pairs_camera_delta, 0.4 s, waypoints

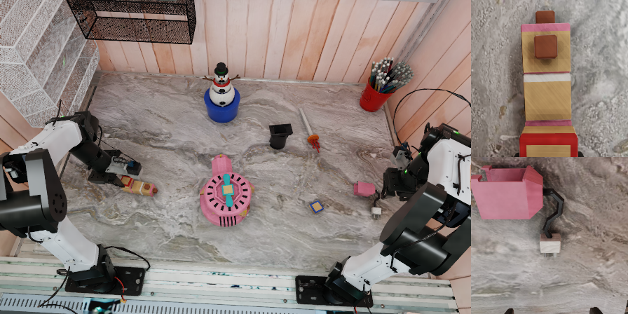R 435 108 800, -3 55 83, 99 14 -6, 47. L -339 70 876, 32 55 77, -21 83 -51, 31. Camera 853, 2 -50 -86

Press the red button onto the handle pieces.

R: position x=+0 y=+0 z=+0 grip=+1 | L: position x=-5 y=+11 z=+11 rotation rx=+0.1 ry=-1.8 rz=+2.5 grip=-12
